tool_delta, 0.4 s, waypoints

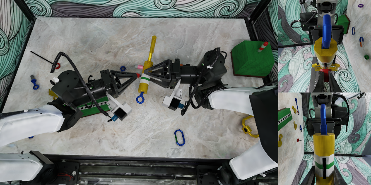R 22 486 289, -100 -3 0, 3 -99 -13, 28. L -28 485 280, 93 -1 37, -4 99 13, 9. Camera 698, -2 91 42, 100 2 0

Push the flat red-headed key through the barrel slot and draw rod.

R503500509500501501472 L513502501500507499491
